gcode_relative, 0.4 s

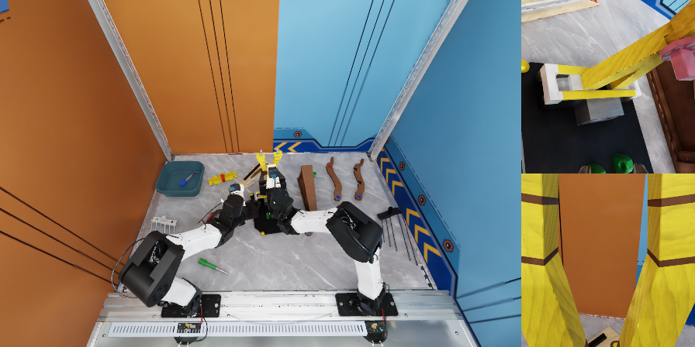R 439 22 212, 99 12 7, 12 -99 1, 58. L 347 81 113, 72 -50 -48, -13 -78 62, 26. Camera -129 51 876, 64 1 -76, 0 -100 -1

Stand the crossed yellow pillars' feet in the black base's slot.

T1 G91 G1 X0.5 Y-0.3 Z-5.3 A0.0 B0.0 C0.0 S16.2
T2 G91 G1 X0.0 Y0.0 Z0.0 A0.0 B0.0 C0.0 S25.7
